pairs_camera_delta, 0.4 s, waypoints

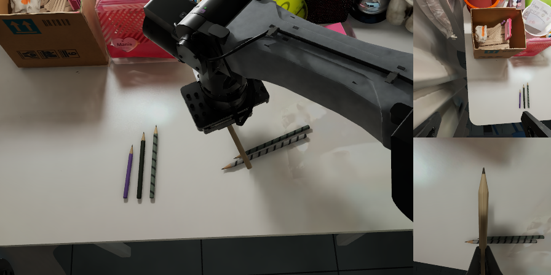R 30 -28 691, 7 35 94, 92 -39 8, 7. L -326 -114 493, 8 -13 99, 100 1 -8, 95. Camera 709, -6 -35 -93

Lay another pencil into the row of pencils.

R: position x=-43 y=+26 z=+15 rotation rx=+0.7 ry=+6.2 rz=+15.2 grip=-6 | L: grip=+1
